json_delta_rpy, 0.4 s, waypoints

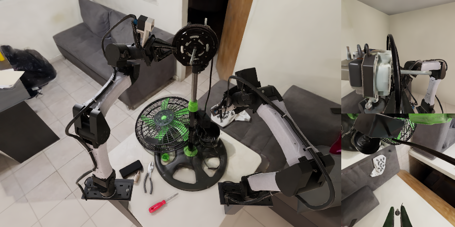R 318 -221 600, 63 16 -76, 61 49 62, 7. L 304 18 862, -23 -95 22, -97 23 -4, 6. Camera -247 -6 1200, 63 5 -78, 4 -100 -3

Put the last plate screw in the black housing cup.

{"right": {"position": {"x": 26.0, "y": -19.3, "z": -58.6}, "rotation": {"roll": 1.1, "pitch": 3.4, "yaw": 1.2}, "grip": 0.00}, "left": {"position": {"x": -34.9, "y": 3.2, "z": 0.6}, "rotation": {"roll": 2.0, "pitch": -2.7, "yaw": -2.2}, "grip": 0.01}}
